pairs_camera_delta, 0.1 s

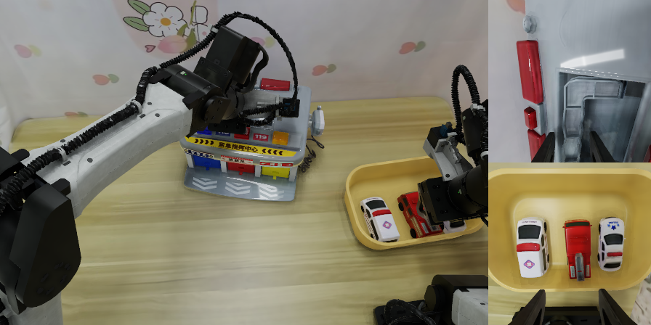R 324 75 678, -1 30 95, 99 -15 5, 52. L -6 -111 740, 23 -13 96, -9 98 16, 33. Camera 752, 0 -48 -88

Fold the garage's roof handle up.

R: position x=-7 y=-1 z=+19 rotation rx=+1.8 ry=-3.2 rz=-2.1 grip=+1 | L: grip=-1
